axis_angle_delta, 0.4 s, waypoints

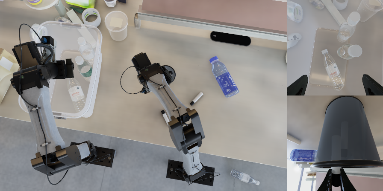R 406 -60 111, 45 -48 -75, 72 69 -1, 15. L 313 364 265, 51 4 -86, 19 -98 6, 92. Camera 60 -4 1064, 24 4 -97, 17 -98 0

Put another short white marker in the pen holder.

right position: 0.0 0.0 -0.4; rotation: -0.56 0.83 -0.05 0.7; gripper: 0.0
left position: 0.0 0.0 0.0; rotation: 0.02 -0.94 -0.33 0.1; gripper: 9.2
